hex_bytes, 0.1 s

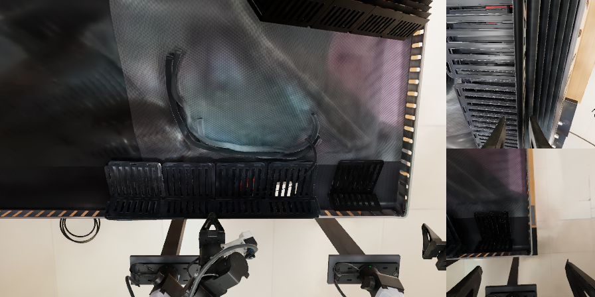R 516 814 -337, 2 89 46, 100 -1 -2, 92. L -15 985 -377, 1 83 56, -2 56 -83, 23. Camera 1126, 1 98 -18, 100 -1 0

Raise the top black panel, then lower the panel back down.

8008008008008008000008017FD7C480E8067F9CB3
